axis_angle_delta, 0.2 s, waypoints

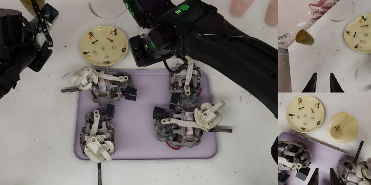R 389 -25 156, 41 16 -90, 37 -93 0, 17. L 431 252 153, 79 -1 -61, -39 -78 -49, 21. Camera -2 1 728, 44 -1 -90, -1 -100 0

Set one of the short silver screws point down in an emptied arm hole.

right position: -3.5 -0.1 1.8; rotation: 0.50 -0.86 -0.07 4.6; gripper: 1.7
left position: 0.4 -1.5 -0.3; rotation: 0.54 0.52 -0.66 8.1; gripper: 2.0
